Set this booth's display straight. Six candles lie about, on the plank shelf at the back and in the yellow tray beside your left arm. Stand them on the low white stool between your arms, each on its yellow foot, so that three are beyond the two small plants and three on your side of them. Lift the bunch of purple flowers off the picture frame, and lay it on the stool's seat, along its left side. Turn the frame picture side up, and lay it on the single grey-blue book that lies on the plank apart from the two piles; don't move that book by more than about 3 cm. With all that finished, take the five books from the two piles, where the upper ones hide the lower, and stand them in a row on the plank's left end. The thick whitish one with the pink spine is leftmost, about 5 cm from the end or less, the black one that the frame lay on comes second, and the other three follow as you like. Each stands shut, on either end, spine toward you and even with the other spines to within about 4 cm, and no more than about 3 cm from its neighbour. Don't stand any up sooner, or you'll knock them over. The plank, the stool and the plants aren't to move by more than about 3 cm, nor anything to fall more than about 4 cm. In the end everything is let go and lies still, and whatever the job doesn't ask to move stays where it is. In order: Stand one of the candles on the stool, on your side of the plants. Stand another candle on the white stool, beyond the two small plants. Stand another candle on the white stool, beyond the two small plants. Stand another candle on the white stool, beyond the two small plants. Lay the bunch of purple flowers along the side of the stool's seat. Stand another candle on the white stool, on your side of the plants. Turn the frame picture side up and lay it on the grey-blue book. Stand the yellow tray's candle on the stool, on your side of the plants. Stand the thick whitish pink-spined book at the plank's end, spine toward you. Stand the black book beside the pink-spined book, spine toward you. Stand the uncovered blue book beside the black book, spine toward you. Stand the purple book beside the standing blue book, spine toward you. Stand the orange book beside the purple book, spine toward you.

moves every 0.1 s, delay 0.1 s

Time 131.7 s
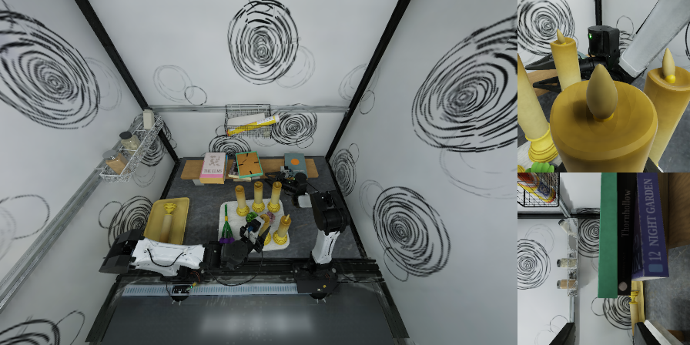C551 R507675384410500543500600499047 L506659311563518576577499436041

L497501501
L498501500
hold
hold
hold
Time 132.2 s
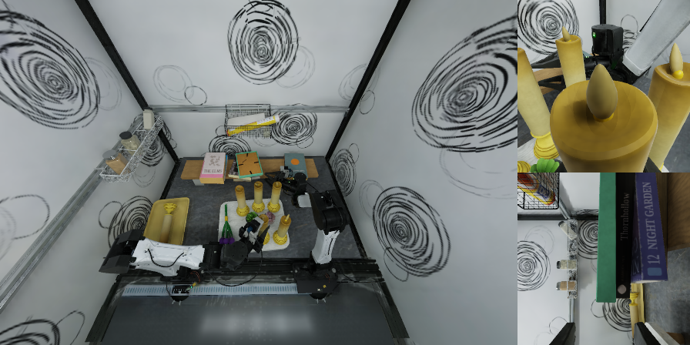C551 R507675385410500544499600499047 L505660312561518577578500438041

hold
R493500504 L500506500501500500490
R486499508 L501511500502500501490
R482499513 L502515500
R484501515 L503516500
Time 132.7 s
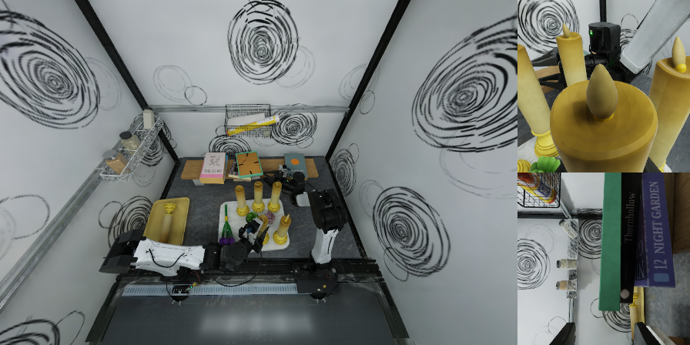C551 R504674386410499543499600501047 L505662312561517577578502438041

R488504516497502500500 L503513500
R491507516496502499500 L502510500
R492508513495501499500 L502507500
R492507512495500499500 L502507500
R495507508496500499500 L502507500500501501534
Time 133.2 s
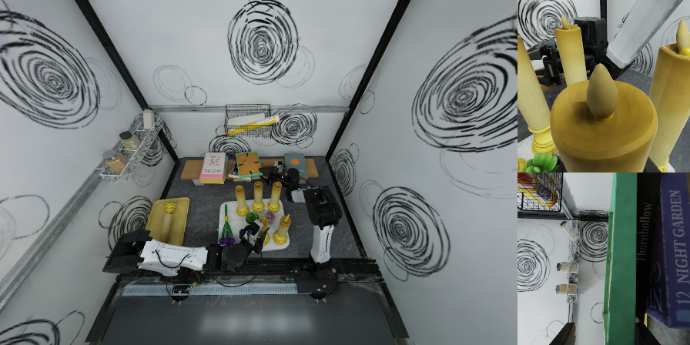C551 R499673392410498543499600503047 L505665312561516578578501438041

R498508504496501499500 L502507500500501502534
R500508501496501499500 L502506500500501502523
R501508500496501499500 L502503500
R501508500496500499500
R501508500496500499500
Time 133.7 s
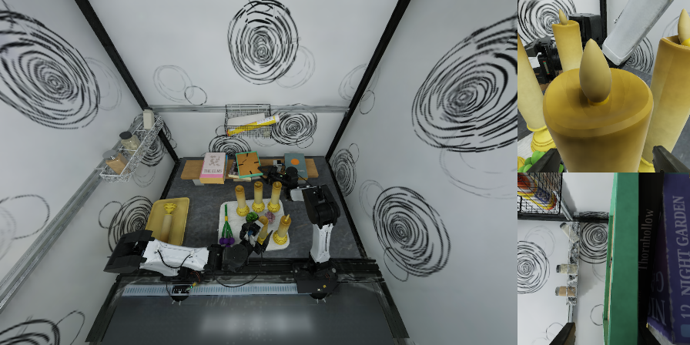C551 R498673393410498543499600503047 L505667312561516578578502438073

R501507500496500499460
R500506499497500500460
R501504499498500500480
R501498499501500501493
R501497499501500501493
